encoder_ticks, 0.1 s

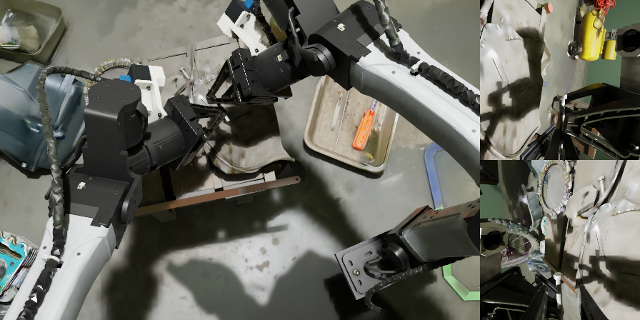R joints 16 88 71 -44 -41 30, 315 -57 436, 17 73 -67, 1 -68 -73, 32. L joints -33 84 55 -8 35 -63, 291 -41 438, 25 -84 -49, 7 -48 87, 5. Camera 61 18 1054, 24 -10 -97, -38 -92 0
2228,3046,2852,1546,1586,2391,32,1678,3000,2679,1957,2445,1331,5

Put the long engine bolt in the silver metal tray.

2244,3046,2838,1587,1595,2407,33,1678,3000,2679,1956,2445,1331,0
